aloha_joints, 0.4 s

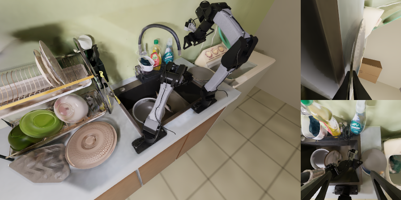R joints -14 77 99 -84 -6 -12, 279 -278 513, 47 0 -88, -2 -100 -1, 92. L joints -61 143 92 27 27 -80, 239 -362 231, -1 -92 -38, 1 -38 92, 8. Camera -248 393 885, 55 -37 -75, -56 -83 0
[-1.066, 2.496, 1.601, 0.473, 0.470, -1.394, 0.08, -0.248, 1.349, 1.735, -1.470, -0.106, -0.201, 1.00]

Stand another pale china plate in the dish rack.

[-1.064, 2.430, 1.503, 0.497, 0.469, -1.386, 0.00, -0.248, 1.349, 1.735, -1.470, -0.106, -0.201, 1.00]
